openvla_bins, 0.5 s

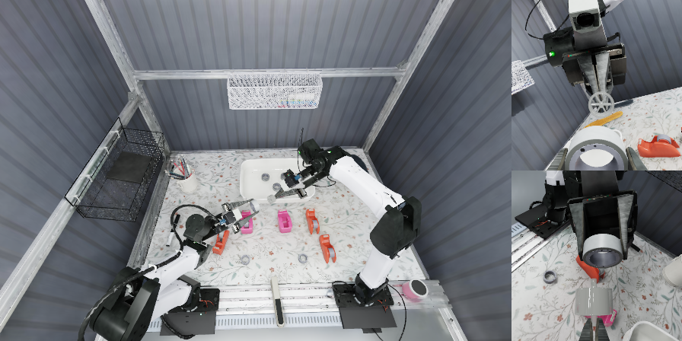R 74 88 714, -83 54 15, -48 -82 31, 4. L -12 123 702, 90 -43 10, 43 89 -13, 43. Camera 886, -1 -63 -77

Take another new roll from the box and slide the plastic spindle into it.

128 128 128 128 128 128 0 139 125 131 127 128 130 105
